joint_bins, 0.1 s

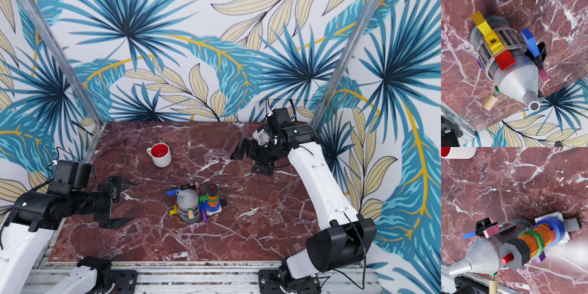R joints 13 86 92 -73 -31 30, 304 -149 274, 21 58 -79, -13 -78 -61, 93. L joints -11 49 63 -71 27 -100, 177 193 257, 37 -54 -76, 89 -2 45, 94. Camera -109 -65 883, 62 -1 -78, 0 -100 1

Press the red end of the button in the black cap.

128 128 128 128 128 128 255 128 128 128 128 128 128 255
